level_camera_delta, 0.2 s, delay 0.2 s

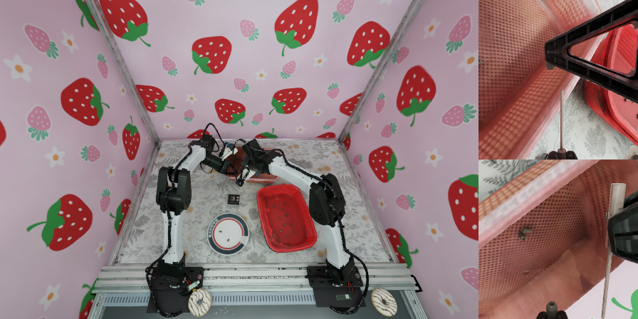R 43 757 580, -23 80 55, -76 -50 41, 6. L -22 758 542, 81 59 -7, 41 -63 -66, 4. Camera 878, 0 77 63, 100 0 0

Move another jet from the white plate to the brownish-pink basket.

R487475503507496505496 L500500500500500500496
